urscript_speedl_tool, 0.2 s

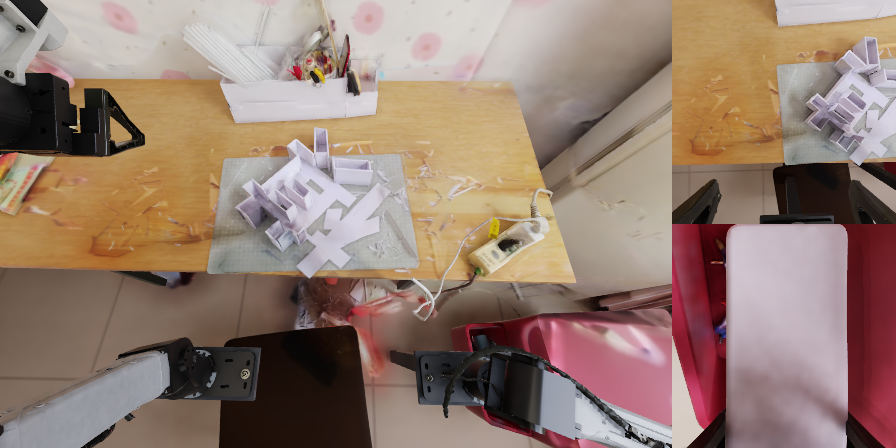R 506 908 -128, 37 93 2, 92 -37 15, 71. L -284 245 220, 4 88 47, 100 -2 -4, 92. Camera 1291, -1 92 40, 100 1 0

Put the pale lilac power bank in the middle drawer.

speedl(in_tool([0.003, -0.002, -0.002, 0.00, 0.01, 0.02]), a=5) # right
rq_move(175) # right
speedl(in_tool([0.000, 0.000, 0.000, 0.00, 0.00, 0.00]), a=5) # left
rq_move(1) # left
